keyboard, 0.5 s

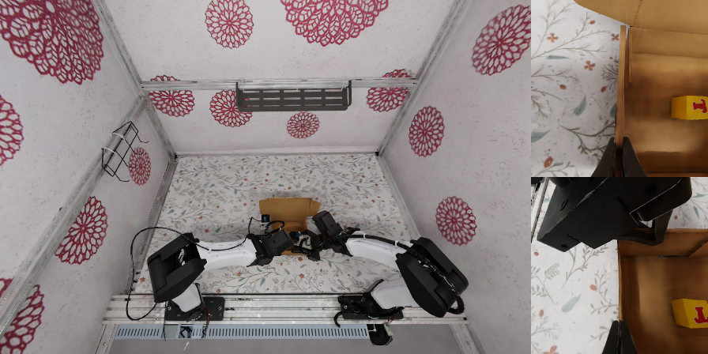R 94 839 314, -72 69 1, 3 1 100, 2. L -5 843 353, 8 81 58, 100 -9 -1, 8. Camera 891, -2 78 63, 100 2 0

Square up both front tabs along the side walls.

R> d1 w1 x2 L> a4 f1 z26
